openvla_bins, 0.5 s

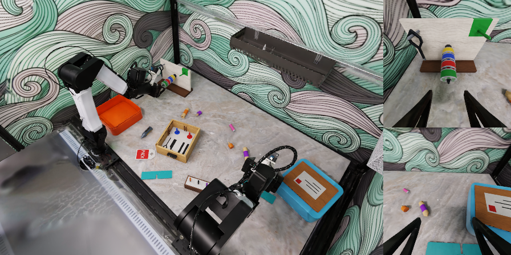R 280 147 796, 53 -33 78, 81 48 -35, 95. L -175 -218 1137, 50 -22 84, 82 45 -37, 60. Camera 821, 0 -64 -77

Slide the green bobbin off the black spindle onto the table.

128 128 128 128 128 128 255 137 122 135 128 129 127 161
